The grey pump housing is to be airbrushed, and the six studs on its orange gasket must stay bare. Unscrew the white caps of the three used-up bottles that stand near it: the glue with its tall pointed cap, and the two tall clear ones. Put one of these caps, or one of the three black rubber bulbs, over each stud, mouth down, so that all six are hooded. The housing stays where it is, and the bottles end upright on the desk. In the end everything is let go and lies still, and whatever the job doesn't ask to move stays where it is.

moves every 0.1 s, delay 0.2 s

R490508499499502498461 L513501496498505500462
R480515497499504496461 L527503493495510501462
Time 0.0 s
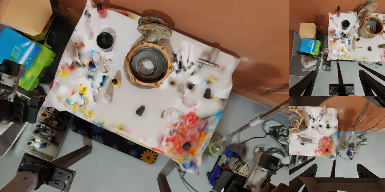C584 R557668220518588545592501461092 L416668272520588544593497463093

R476525497500506494482 L536509494494512501482
R481529496502509492500 L537511498496512501500
R485534496502511492500 L535513498497511501500
R493524496501511494500 L523510499498507501500
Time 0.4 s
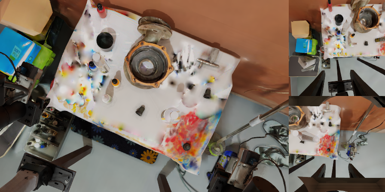C584 R550674221519588544593498463054 L423671270523591535589495455055

R494524496502511494500 L523515500497506502500
R493527499506511493500 L528518500497507503500
R488534498506510493500 L534523499496510503500
R494523497505510495500 L523517500496506502500
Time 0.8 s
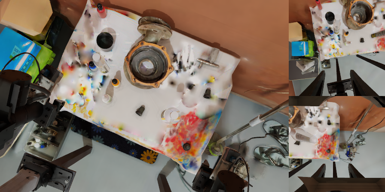C584 R544685222528585545591492458054 L434675268525593528583494445055

R496523498506510495500 L523517500497506502500
R494526501510510494500 L527518499497506502500
R490534499510510493500 L533524498496508503500
R496524497507510495500 L523519499496505503500
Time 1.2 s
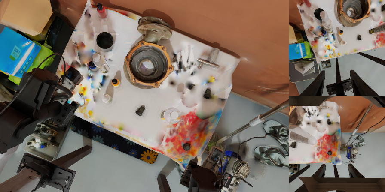C584 R540694222533582547588490454054 L441681268524594522579494439055

R498523498509511495500 L523519500497505503500
R497525502513511495500 L527520500498505503500
R493534501514511495500 L533525499497507504500
R498524498510510496500 L523520499497505504500
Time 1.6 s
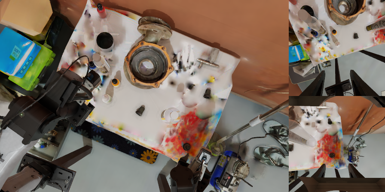C584 R535706224540575553586491449054 L452688267523596514573493432055

R501520498510511497500 L523520500497504504500
R501520501512511497500 L527519501498504503500
R500527500512510497500 L535523500498505504500
R503524498509510497500 L537523501499505504500
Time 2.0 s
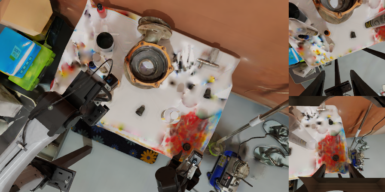C584 R532715225545567559582495443054 L460697265518598507568493427055

R505517498508510497500 L538520503500505503500
R505512499508509498500 L538519505500504503500
R505507498506507498500 L538520505500504503500
R506503497504506498500 L538522504500504503500
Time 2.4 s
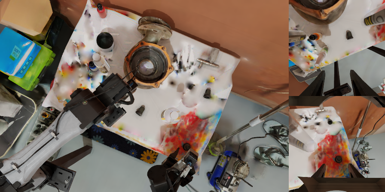C584 R531723226549562562578499438054 L470707263511599501563493423055

R505499499503504498500 L536523504500503503500
R504499499503503498500 L527513504
R503499499502502498500 L523512505502501501500
R503499498502502498500 L523509506503501500500
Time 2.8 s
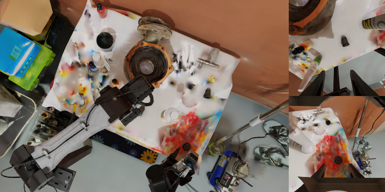C584 R532725225552560561576501435054 L480716262505600496560494420055

R502499499 L524512505502501500500
L521512503501501501500
L517508504
L514505504
